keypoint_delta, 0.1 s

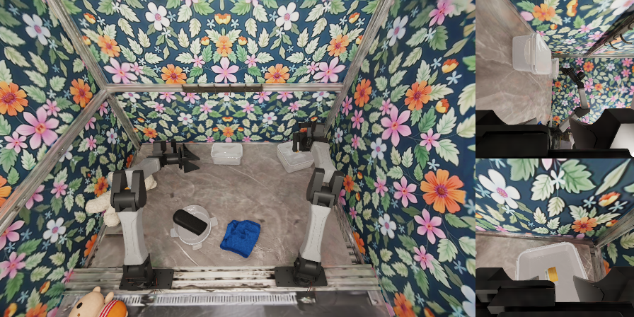R 349 797 724, -9 67 74, 99 1 11, 74. L -204 762 589, 95 18 23, 18 -98 6, 69. Camera 906, 0 77 63, 100 0 0

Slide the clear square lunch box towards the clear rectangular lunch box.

R502508500504501501504500499 L502500499501496500499505500
